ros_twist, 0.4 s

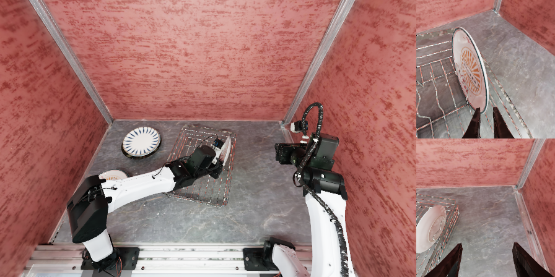R 326 -354 295, 85 -1 -53, -1 -100 0, 59. L 334 -117 168, 59 -57 -57, -63 -77 11, 16. Camera -53 -61 799, 63 -1 -77, 0 -100 1

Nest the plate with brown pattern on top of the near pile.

right_twist: {linear: {x: 0.000, y: 0.000, z: 0.000}, angular: {x: 0.00, y: 0.00, z: 0.00}}
right_gripper: {position: 0.060}
left_twist: {linear: {x: 0.000, y: 0.005, z: -0.002}, angular: {x: -0.01, y: 0.02, z: 0.03}}
left_gripper: {position: 0.018}
